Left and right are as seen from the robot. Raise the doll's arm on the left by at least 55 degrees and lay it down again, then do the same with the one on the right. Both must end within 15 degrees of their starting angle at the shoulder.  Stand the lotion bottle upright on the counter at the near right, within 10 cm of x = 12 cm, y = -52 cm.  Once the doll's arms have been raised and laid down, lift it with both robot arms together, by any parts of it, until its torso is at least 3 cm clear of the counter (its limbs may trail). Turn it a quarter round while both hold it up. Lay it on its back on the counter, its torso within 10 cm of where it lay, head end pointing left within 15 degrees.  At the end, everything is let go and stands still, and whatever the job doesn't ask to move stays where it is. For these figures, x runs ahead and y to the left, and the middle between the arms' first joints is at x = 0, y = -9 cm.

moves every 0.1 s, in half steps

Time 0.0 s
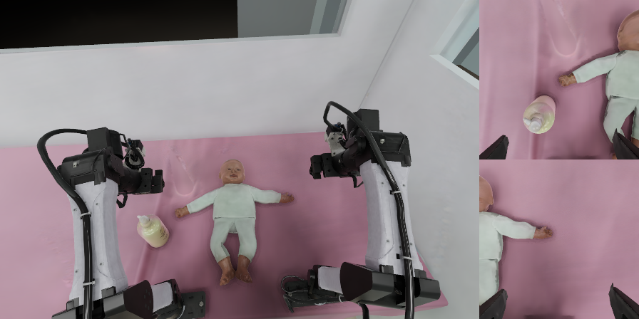C550 R566628349498589546600500506092 L429631333501589546600497503092

R476504495502494502500 L478506496500504500500
R455508489504490502500 L457512489500506500500
R418512481509480507500 L427522484500512500500
R390506474517476510500 L413528483502520500500
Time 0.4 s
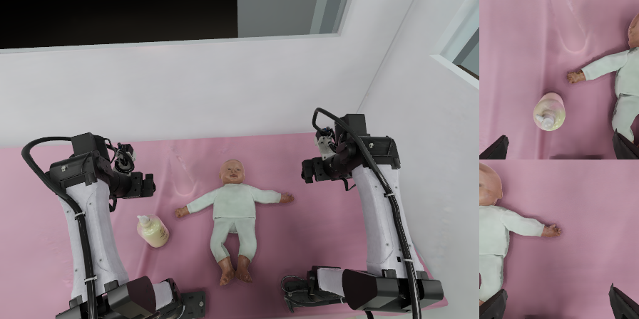C550 R560632348494589545599500512092 L422633330501590544600497505092

R365506463519472512500 L391534480504528502500
R353512460519472514500 L380538479506536503500
R351518460516472516500 L376538479506540503500
R355522460514474516500 L377534481508542503500
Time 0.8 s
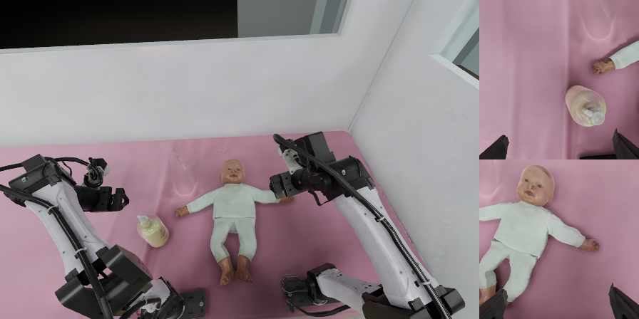C550 R530635342475582551592504539092 L398643324506591541600494498092

R357522460514476516500 L395518487512540505500
R357520460514476516500 L408504492515536510500
R359520461514476516500 L434492499517530512500
R359522465514474516500 L448488500515524510500
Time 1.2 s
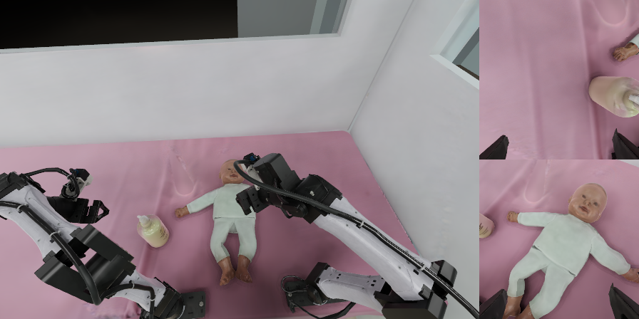C550 R506638336459575552583507556092 L383648321511591541599495486092

R357530466513474511500 L469482505511518507500
R357536464511472507500 L483480508512512505500
R355534464511470507500 L493478509510508505500
R355532464513468509500 L493478509510504503500
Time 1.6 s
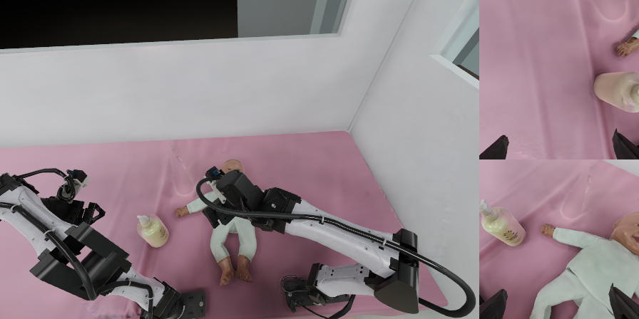C550 R476643330441565547568508573092 L380649321512590542598496479092

R353538464515466510500 L493478507510502503500
R355544464515464508500 L493480507508502503500
R357552466516462504500 L495486506506500503500
R358554471515460506500 L498492504
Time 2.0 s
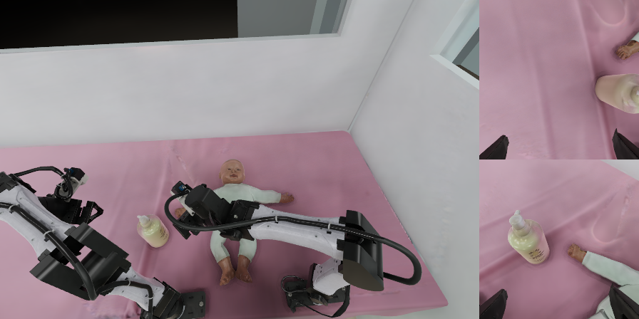C550 R451652326431559541554505584092 L379647322511589544598498478092

R370538474515462508500
R382516477515464512500
R406494478513470513500
R426486480511474513500
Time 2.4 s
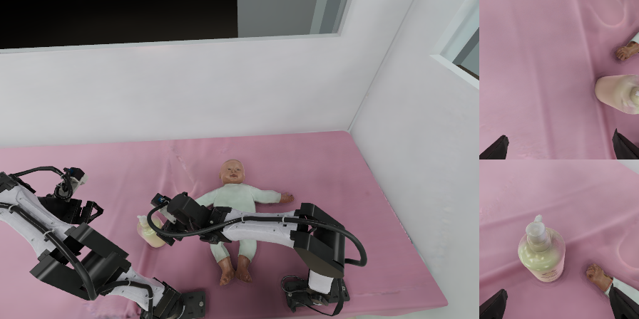C550 R436661324425556535543501590092 L379647322512589544598498478092

R452478483507482511500
R465472484505486509500
R473468487503490508500
R473466487503492508500
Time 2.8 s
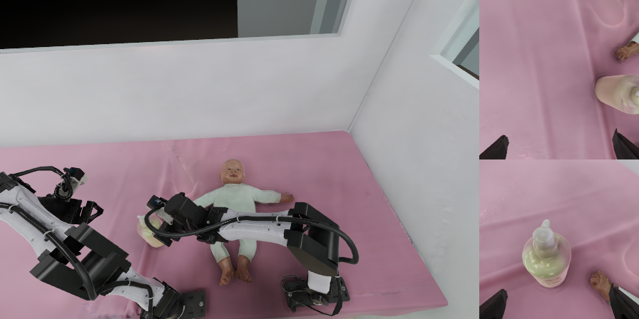C550 R433661324422555532538500592092 L379647322512589544598498478092

R477472487503492508500
R477474487501492508500
R483480490501494506500
R488486495
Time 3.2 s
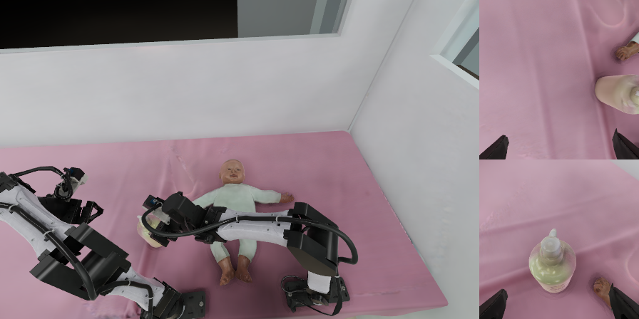C550 R431659322420552530535500594092 L379647322512589544598498478092

R494492497
hold
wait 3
R475516503
R451530505500498500500
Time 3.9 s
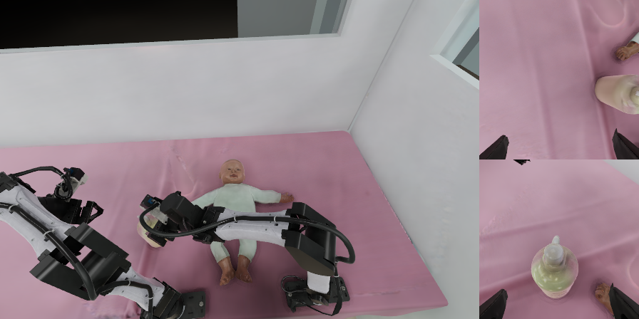C550 R427658323419550530534500594092 L379647322512589544598498478092

R435550509
R432558513
R440546516
R448534517
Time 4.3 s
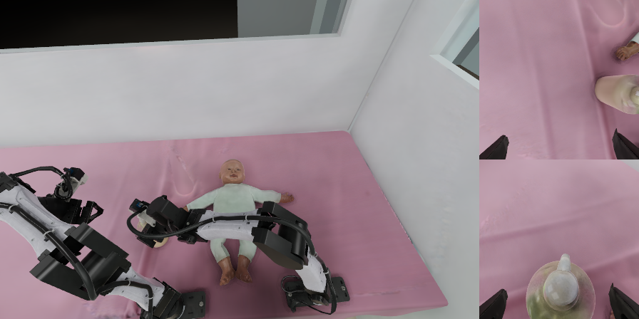C550 R416668324419552528533500594092 L379647322512589544598498478092

R469516511
R485504506
hold
R500496504
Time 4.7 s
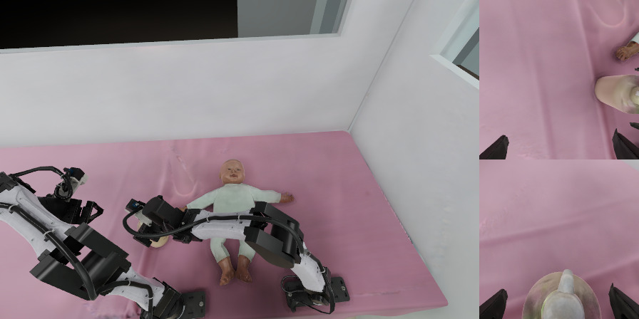C550 R413669325419552528533500594092 L379647322512589544598498478092

R502500502500500500460
R502502502500500500460
R502502502500500500460
R502502502500500498460
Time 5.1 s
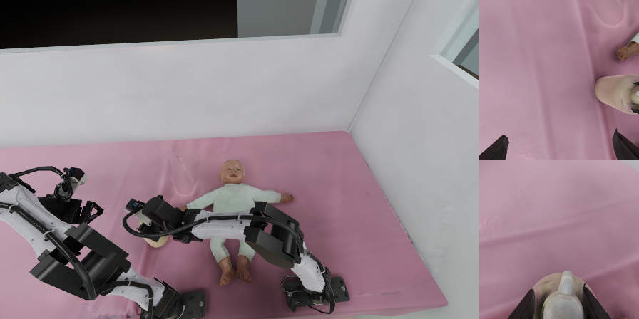C550 R413668325419551528533500594037 L379647322512589544598498478092

R504504502500500498460
R502504500500500498468
R504504500500500498468
R502504500500500498468
R504488500
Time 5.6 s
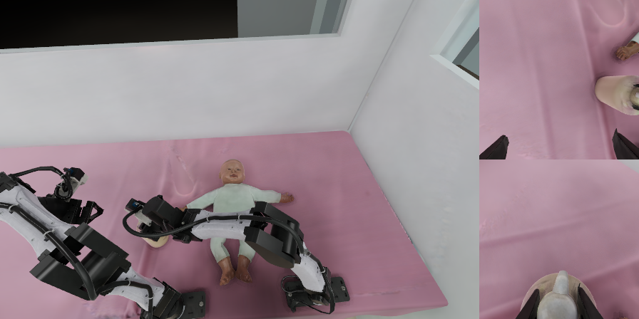C550 R413668326419551529533500594032 L379647322512589544598498478092

R506470499
R516436500
R524404501
R561374509501506506490
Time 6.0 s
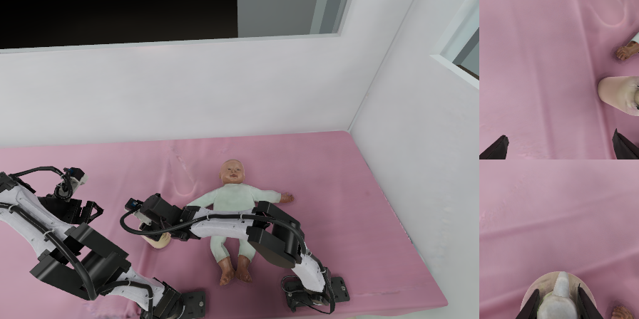C550 R415669325423557527533500594032 L379647322512589544598498478092

R595344518504512515490
R630332528508516521490 L521508510502508498500
R653326541509522525490 L542516521504516496500
R666342546509526525490 L579532537507528495500
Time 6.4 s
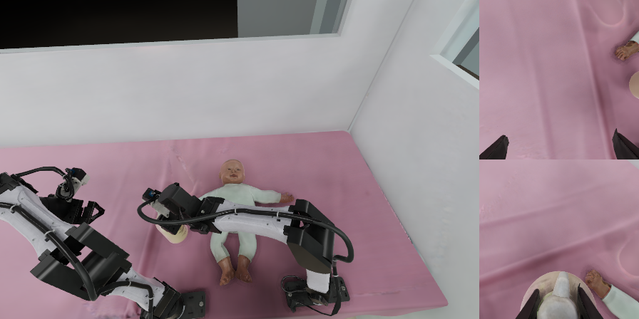C550 R436656327426560532539500592032 L381648323513589544597498476092

R670370545510528523490 L609542550509538493500
R673406541508534517490 L636548563513548491500
R675428541506538515490 L650552566513554489500
R674440543508542515490 L658556567513556487500
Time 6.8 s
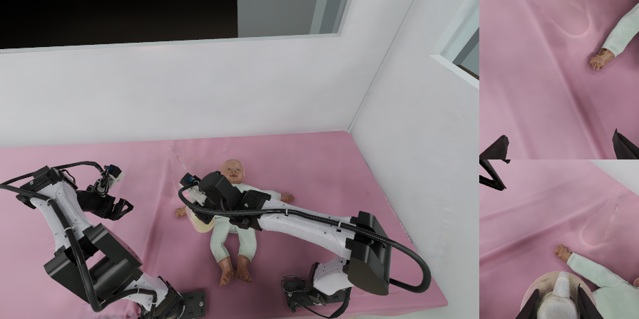C550 R463647334431558543553500585032 L400656334525587543588498453092

R676444547508546515490 L658560565514556485500
R676448547510548515490 L656564561514556485500
R672452545510546515490 L655568557512556483500
R651456536511542513490 L650580548510554483500
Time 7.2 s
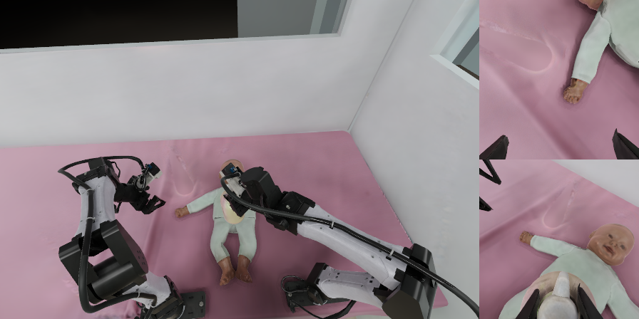C550 R489645340441557557569499572032 L420665346539583540573499431092

R632460530509536511490 L642594544508554483500
R598466521509526511490 L622606529502548482500
R577470514511520511490 L605608517498544484500
R544472505509510509490 L578588504498534486500
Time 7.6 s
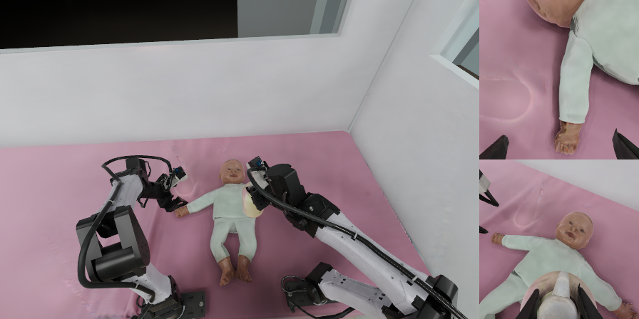C550 R508643346452556568581499558032 L438677355551579534553502415092

R523474496509502509490 L563568499497528488500
R509472495509500509490 L543546491497518490500
R507472495509500509490 L532534487497512492500
R507470495509500509490 L526528485495510491500
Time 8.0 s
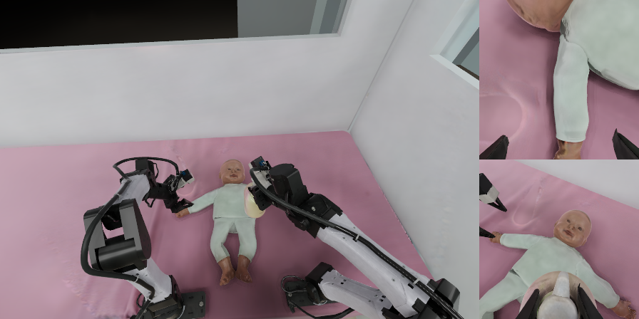C550 R509643346452556568582500558032 L443683357556577531545502411092

R506470497509502509490 L522526484495508493500
R506474497509502507490 L522526484495508493500
R504484500508502505490 L522526484493508493500
R502494502 L517522488495506493500
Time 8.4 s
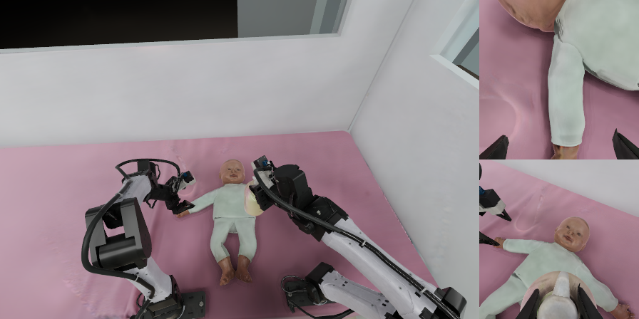C550 R510640345450552570582500558032 L445685356558577528543500410092

L511514493496504496500
L506506497
hold
hold
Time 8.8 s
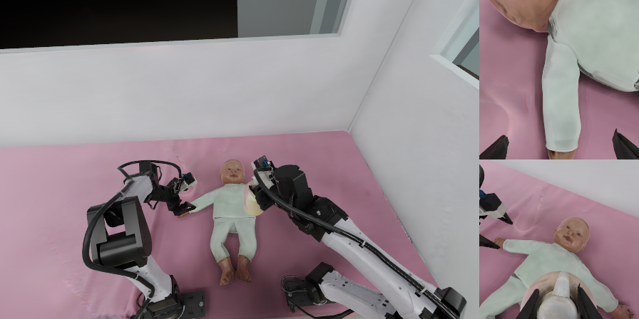C550 R510640345450552570582500558032 L446686355559576526542499409092

hold
hold
R521500506500508500490 L506526501
R539500512500514500490 L514550503
R574498522500528500490 L522572500
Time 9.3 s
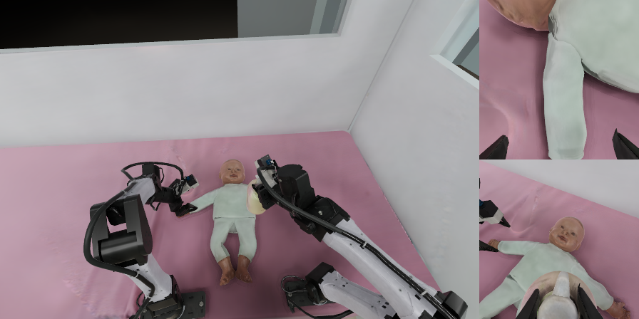C550 R514640347454551573584500554032 L448691357559576528541502409092

R596498528498536500490 L526580501494498499500
R629504532498548500490 L522572500492496499500
R649510532498556500490 L518560500492494499500
R662518524498560500490 L506536499492494499500
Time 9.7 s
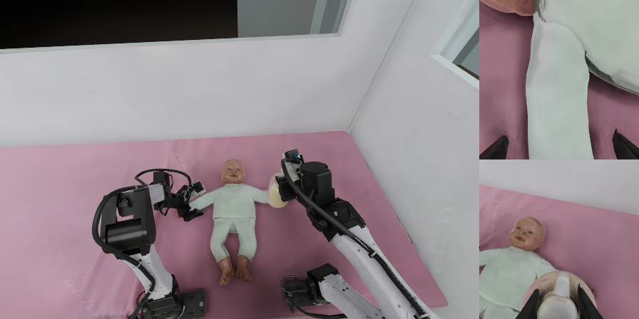C550 R537640353476550583596500527032 L452703357560575527540501408092

R667524516496562500490 L500516498494494499500
R667532502496562502490 L496504502496494502500
R666538492496562502490 L496500502
R661542481498560502490 L496500502
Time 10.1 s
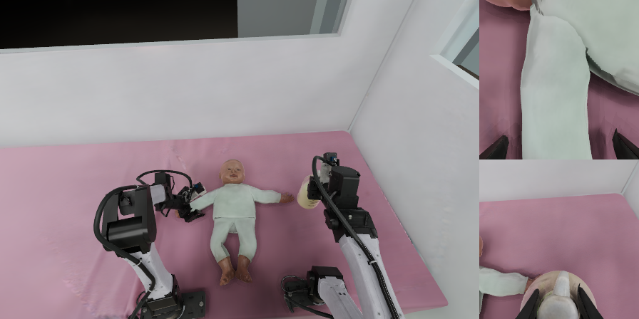C550 R568645353510551585599500488032 L452704357560575526541499409092

R658540475500560502490 L496500502
R650542452500560502490 L496500502
R640546433498562502490 L496500502
R619542402498564502490 L496500502500498502460
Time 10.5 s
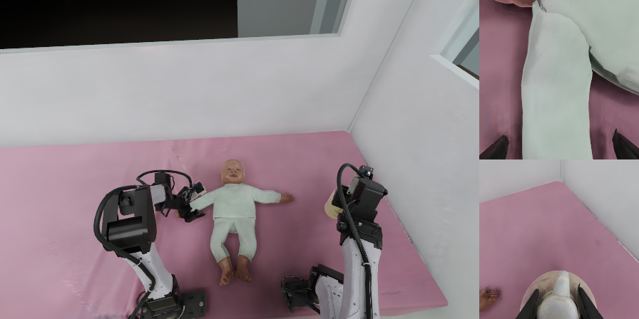C550 R595653344541552575588500452032 L452704357560576526542498409082

R603536382500564502490 L498498502502500502460
R582528376502560500490 L498498502502500500460
R565528382500554502490 L500498500500500500460
R542538412500540504490 L500498500500500500460
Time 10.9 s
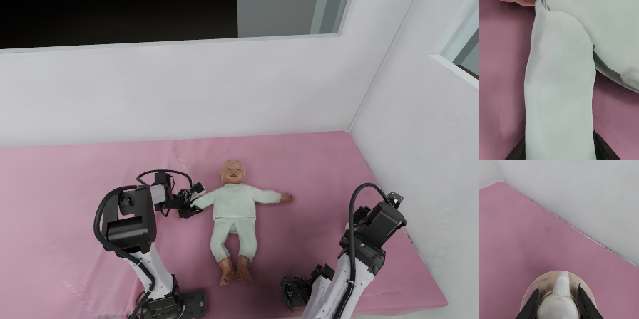C550 R610657323565550557566500425032 L452704357559576527542499409054

R529544437500530504490 L500498500500500500460
R516552464497516506490 L492496499500500514460
R510552479500506504490 L484496498499500528490
R505544492 L478486498497500546490
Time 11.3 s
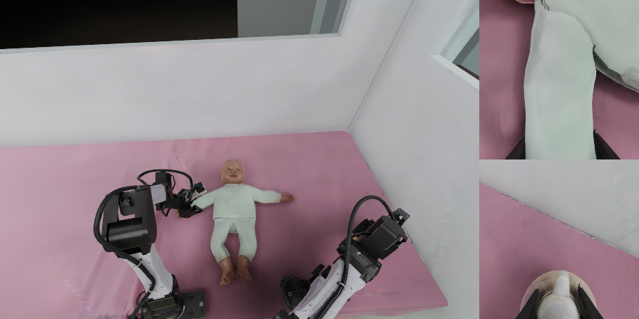C550 R614665315572551548556500417032 L451704357555579526542500409054

R496540500 L472478501498500560490
R493526507500494504490 L470468503496500572490
R495512506 L468462503496502578490
R495510506 L470454503497502584490
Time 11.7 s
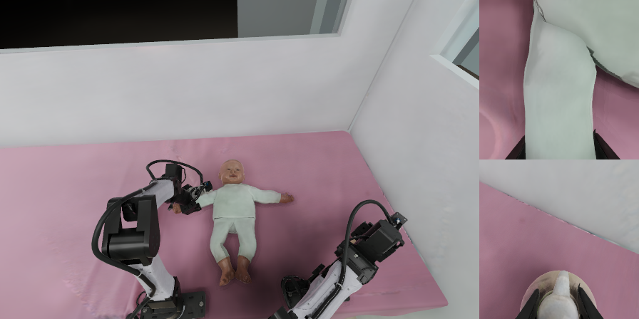C550 R614668315572550549556500417032 L450699357532592524540509409054

R495510506 L472450501497500586490
R495510506498496504490 L478446502497500586490
R495510506498496504490 L482444502497500586490
R495508506 L486446502497500582490
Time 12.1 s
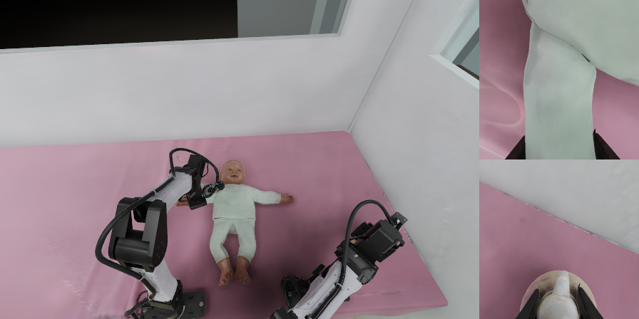C550 R614668315572550549556500417032 L451689357489597520532523408054

R496506504 L489452505497500580490
R496504504 L495458513500500572490
R496504504 L500462514501502564490
R498504502 L507472513501502548490
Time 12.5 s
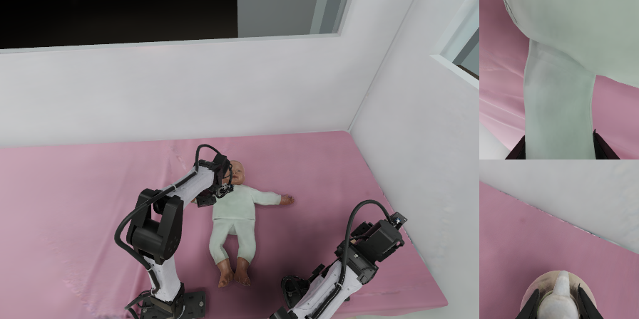C550 R614668315571550549556500417032 L455683356458589518523529407054

R498504502 L511478513502502536490
R498504502 L507484513501502524490
R498504502 L501488512502502514490
R498504502 L498490514501502508490
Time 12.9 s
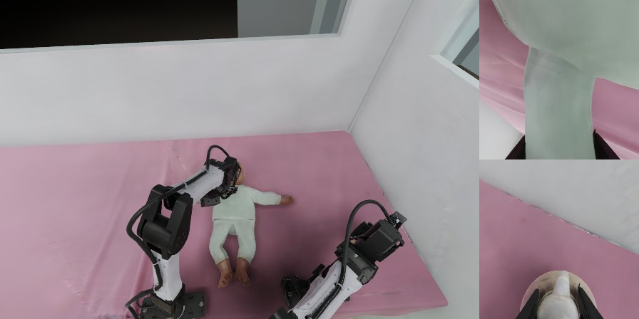C550 R614668315571550549557500418032 L456682356449584518520532407054

L499490512
L498490514
L499490512
L499492512
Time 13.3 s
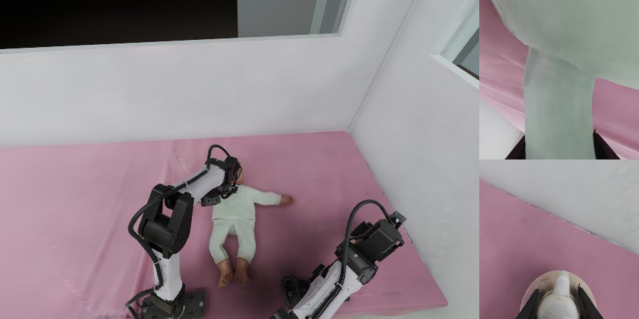C550 R614668315571550550557500418032 L456681357448584517519531407054

L497494510
L497494510
L497494506
L497496506
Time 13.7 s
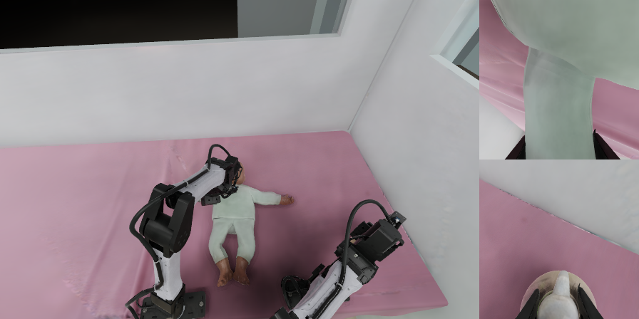C550 R614668315571550550557500418032 L456681358447583518518531407054

L498496504
L498496504
L500496502
L500496502
L500496502
L498496502
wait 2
R500502500500500500540 L502506502503500486490
R500502500500500500540 L506512501503500472490
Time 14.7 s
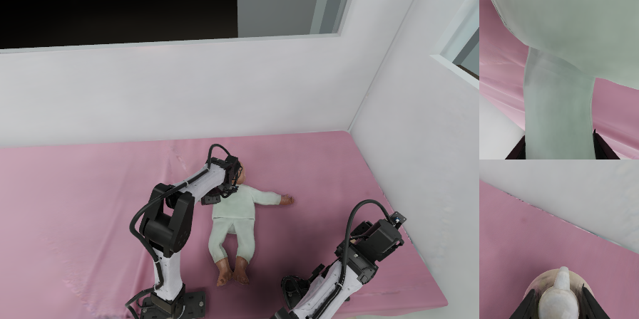C550 R614668315571550549557500418054 L457682359448583519517532407054

R500502498500500500540 L504520496503500456490
R500502498498498500510 L500524484502496444490
R498474496498498498516 L500528480501496432490
R497446492498500498513 L504530480502496424490
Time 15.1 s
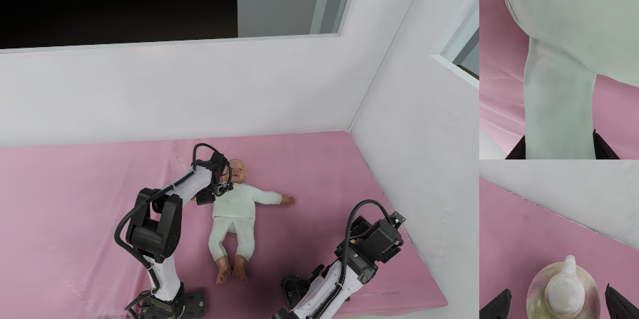C550 R613668316569551550558502418085 L454685360465591521522530407054

R486410498498496496506 L508532479503496418490
R481376508503492488500 L512534479501496414490
R463400526501470488500 L516532480501498414490
R450432539495450487500 L520530480503498412490
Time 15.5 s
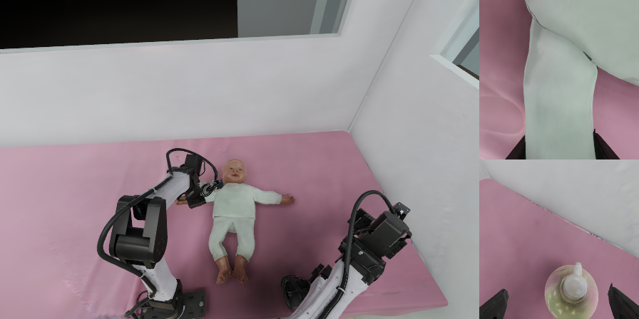C550 R608656317565553555564501423090 L451693360504597522533520408054

R432460553491432489500 L522528480503498416490
R418470566491420487500 L524524478503498418490
R410474571491416487500 L526520483504500426490
R406476570493414487500 L528522487504502430490
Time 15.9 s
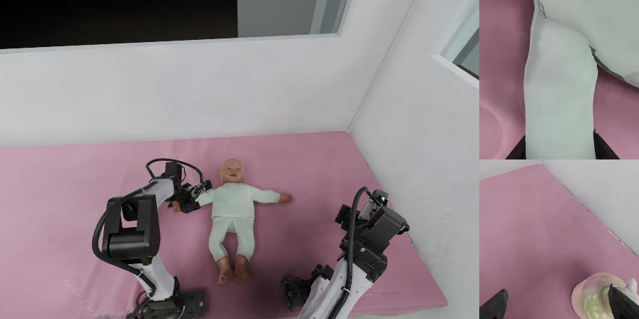C550 R595656327540556572588497453090 L449699358533591525541510409054

R408478567493416487500 L528520487502504440490
R409482565493416487500 L522520486503502450490
R411488563495416487500 L522512486502502464490
R411492559497416488500 L520506486501502474490
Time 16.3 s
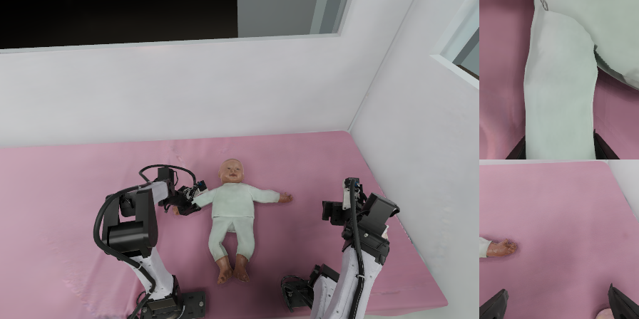C550 R580659338507562578600495494090 L450702359547584526542504409054

R413496557499416488500 L520502486500502480490
R415496559502416486500 L520502486500502480490
R419498558503416486500 L520502486500502480539
R420502556505414488500 L520502486500502480539
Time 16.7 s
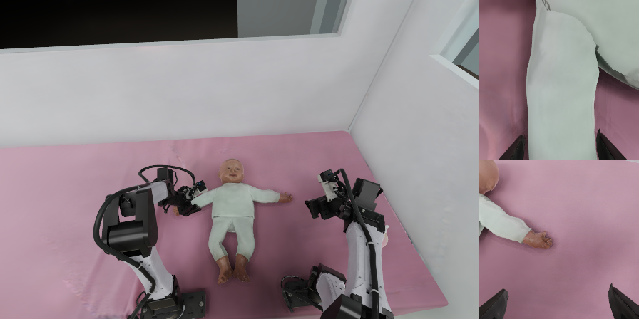C550 R566665347475568569593498537090 L449702359549583527542505409076

R422510556507414489500 L520500486498502484530
R422512556509414491500 L520504480496502485500
R424518554509414491500 L516502486495502489500
R426520554509414493500 L509502491497500494500
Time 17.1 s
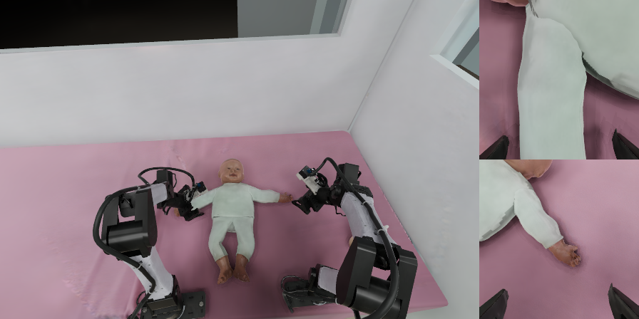C550 R553673354450572548569501572090 L452702358554580526541502409091

R426524552509414495500 L504500496
R426526552510414497500 L500502496
R428528555510414497500 L498504498
R428530555510416499500 L498502500
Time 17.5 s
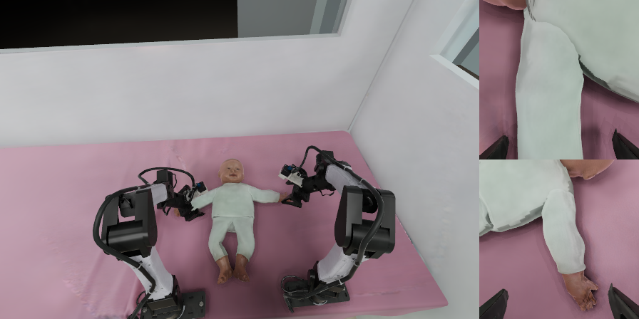C550 R540681361435574517532507594090 L452702357555579526541502409091

R440522550514428500500
R453516543516438502500
R475500529516460504500
R487494523516476504500
